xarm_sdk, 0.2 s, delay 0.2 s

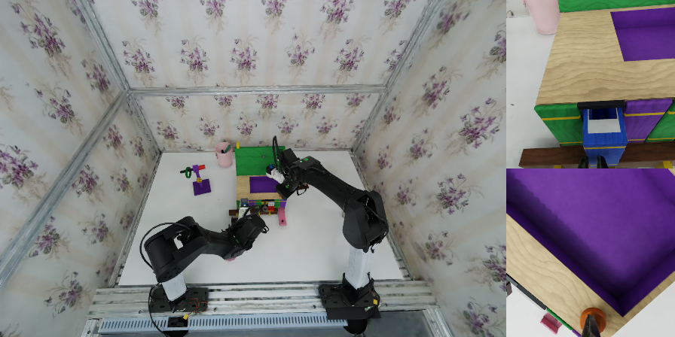R 372 -90 125, 19 20 -96, 70 -72 -1, 0. L 316 74 72, 91 2 -41, 1 -100 -3, 8. Camera -118 48 884, 64 -2 -77, -2 -100 0
right.set_servo_cartesian([372.1, -90.0, 124.5, -179.4, -15.7, 44.0])
right.set_gripper_position(0)
left.set_servo_cartesian([316.5, 73.9, 72.2, -176.3, -65.5, -2.7])
left.set_gripper_position(68)

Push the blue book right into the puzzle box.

right.set_servo_cartesian([370.6, -92.4, 109.7, -179.1, -13.7, 44.0])
left.set_servo_cartesian([323.3, 67.4, 69.4, -177.9, -65.4, -2.2])
left.set_gripper_position(77)
